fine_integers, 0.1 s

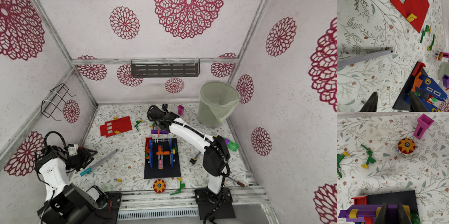R 373 -49 208, 61 -5 -79, -8 -100 0, 14. L 203 361 156, 56 -36 -75, 52 -55 66, 40. Camera -116 -46 884, 65 -3 -76, -4 -100 0
37288,-4890,20769,29492,-1223,10097,1380,20285,36131,15569,22774,9953,5299,3980

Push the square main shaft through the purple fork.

37296,-4892,20769,29488,-1225,10100,0,20170,36969,15665,20642,12356,5725,4012
